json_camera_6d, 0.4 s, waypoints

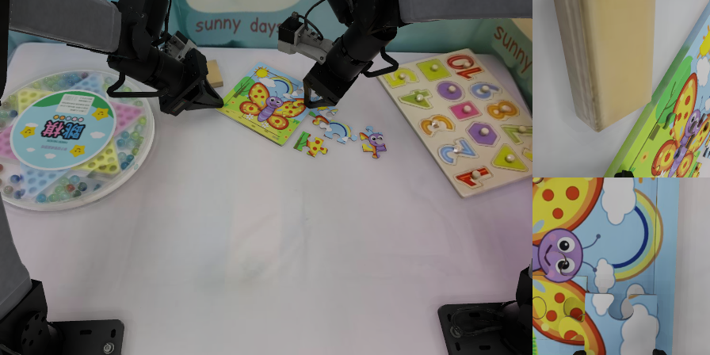R 88 -150 676, -34 30 89, 54 -71 45, 39. L -89 -138 676, 63 23 74, 73 -48 -48, 0. Camera 533, 3 -51 -86
{"right": {"position": [0.088, -0.150, 0.676], "rotation": [-0.771, -0.632, -0.074, 0.541, -0.712, 0.447], "gripper": 0.039}, "left": {"position": [-0.089, -0.138, 0.676], "rotation": [-0.242, -0.847, 0.473, 0.734, -0.479, -0.482], "gripper": 0.000}}

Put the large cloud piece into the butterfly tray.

{"right": {"position": [0.086, -0.155, 0.676], "rotation": [-0.763, -0.640, -0.088, 0.546, -0.712, 0.441], "gripper": 0.036}, "left": {"position": [-0.093, -0.135, 0.678], "rotation": [-0.259, -0.838, 0.481, 0.743, -0.491, -0.455], "gripper": 0.000}}
